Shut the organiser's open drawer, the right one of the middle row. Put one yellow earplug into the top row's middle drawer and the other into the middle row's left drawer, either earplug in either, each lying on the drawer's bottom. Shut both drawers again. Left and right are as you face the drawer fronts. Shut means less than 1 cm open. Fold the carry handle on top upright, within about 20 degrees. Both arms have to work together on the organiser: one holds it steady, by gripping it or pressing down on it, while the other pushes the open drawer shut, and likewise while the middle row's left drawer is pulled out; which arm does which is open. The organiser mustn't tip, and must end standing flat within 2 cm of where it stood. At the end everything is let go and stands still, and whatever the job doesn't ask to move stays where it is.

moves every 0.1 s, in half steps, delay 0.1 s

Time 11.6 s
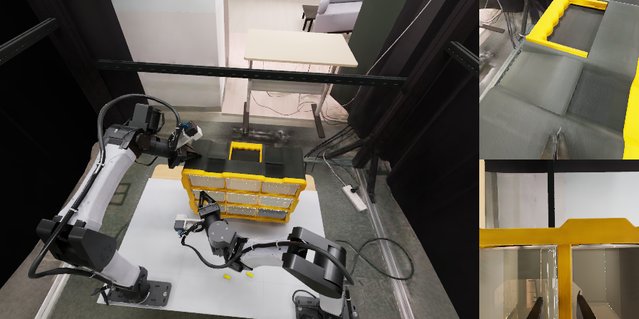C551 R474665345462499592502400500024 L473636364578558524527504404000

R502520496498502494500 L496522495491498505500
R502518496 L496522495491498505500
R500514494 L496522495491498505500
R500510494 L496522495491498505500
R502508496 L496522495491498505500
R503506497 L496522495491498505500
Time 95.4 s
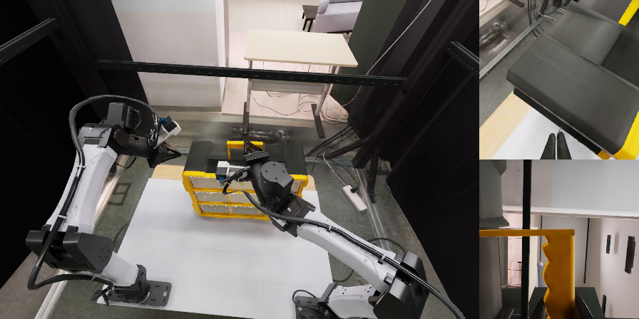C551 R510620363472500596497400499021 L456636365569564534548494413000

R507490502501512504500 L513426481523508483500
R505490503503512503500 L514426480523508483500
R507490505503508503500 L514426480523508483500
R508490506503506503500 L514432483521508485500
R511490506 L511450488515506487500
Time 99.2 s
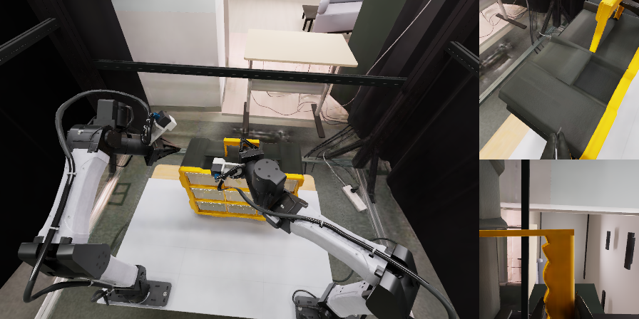C551 R507620365474499596497400498021 L458627362575555538545500411000

R519520489
R521520487
R524522485
R525524483
R525524483
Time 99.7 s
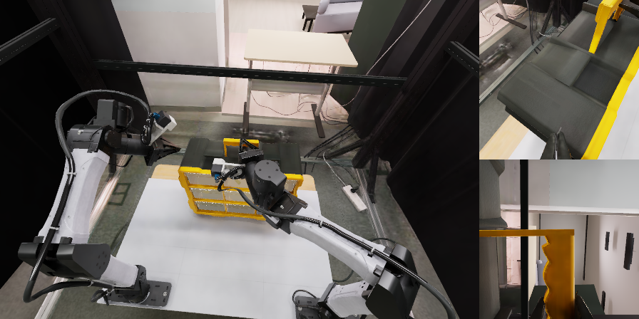C551 R507620365473498596498400497021 L458627362575555538545500411000

R525524483
R523522483
R521522485
R521522485
R521522485
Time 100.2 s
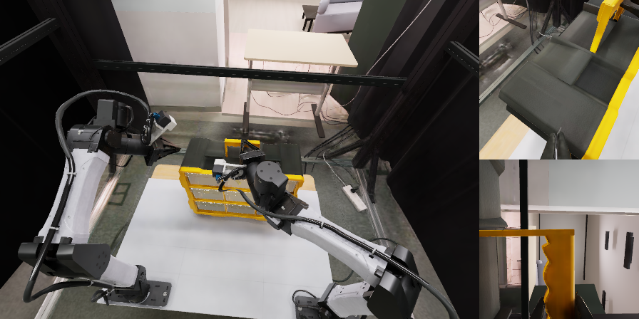C551 R508621364473497596499400497021 L458627362575555538545500411000

R516520488
R509516495
R506512498498502494500
R502510499498500494500
R502510499498500494500
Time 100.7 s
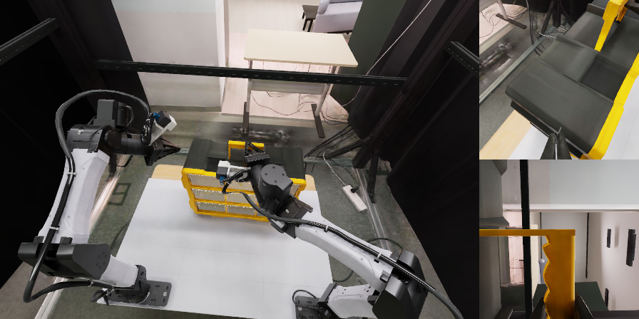C551 R511622363474497596501400498021 L458627362575555538545500411000

R502510499498500494500
R502510499
R500510500
R501510502
R501508502
R501508502
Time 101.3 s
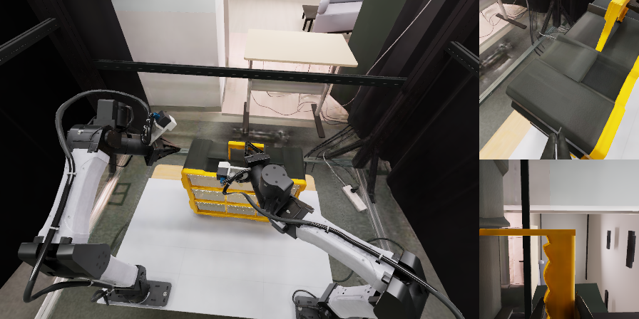C551 R511621363473498596501400498021 L458627362575555538545500411000

R501508502
R503508503
R501508502
R500508503
R500508503499502498526
R500508503499502498526
R498514504497502500514
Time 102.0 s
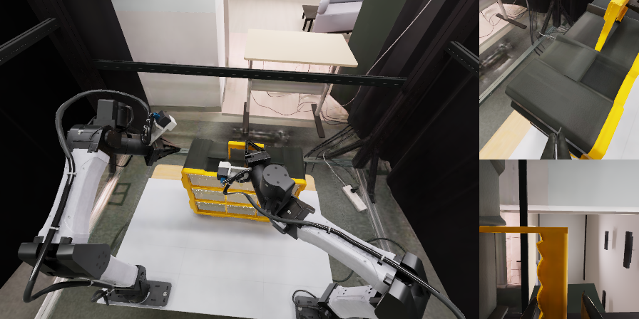C551 R512618362473495596501400495046 L458627362575555538545500411000

R494528511495502497500
R494528511495502497500
R494528511495502497500
R494528502495502497500
R498526494495502497500
R505526475495502497500
R507526457495500497500
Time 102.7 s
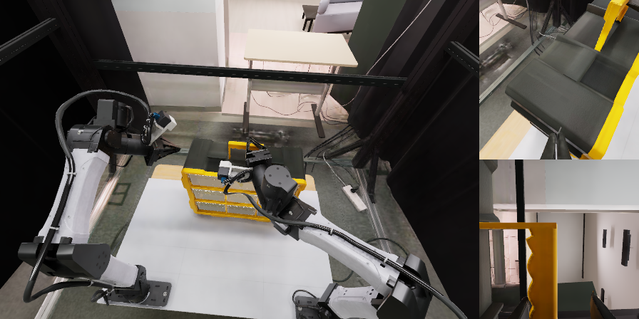C551 R512618361474495596501400495046 L458627362575555538545500411000

R516526442495498497500
R519526439495498497500
R521540445491500492500
R516554454487500488500
R512556465487500488500
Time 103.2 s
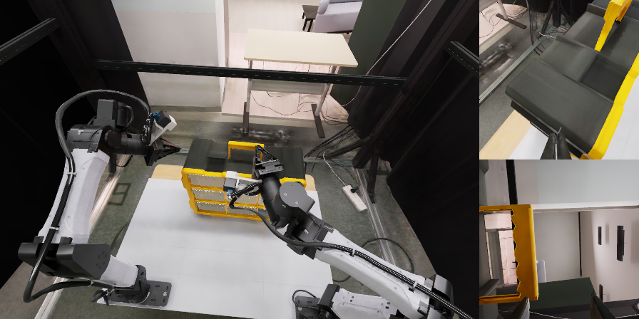C551 R518614347474491596505400492046 L458627362575555538545500411000

R509552471490500488500
R501554483490500488500
R498558489488500486500
R495560491487500485500
R494558490488498486500
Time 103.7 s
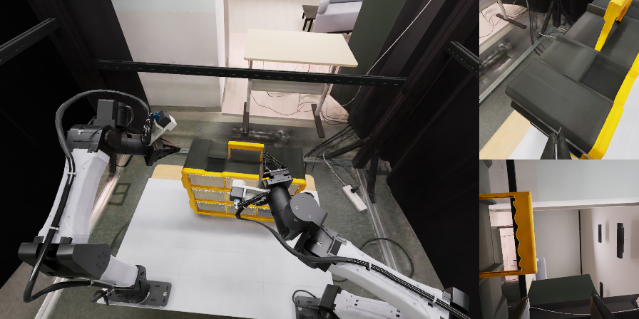C551 R521613341475491596506400492046 L458627362575555538545500411000

R496554490488498486500
R495554491488498486500
R495554491488498486500
R492554494490498488500
R489556499491498487500
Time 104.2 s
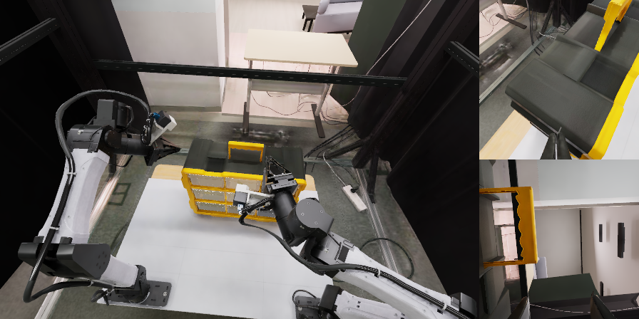C551 R523612338475491596506400492046 L458627362575555538545500411000

R484556503490498485500
R481556506490498485500
R482554507490496485500
R482554507490496485500
R482552507491496487500
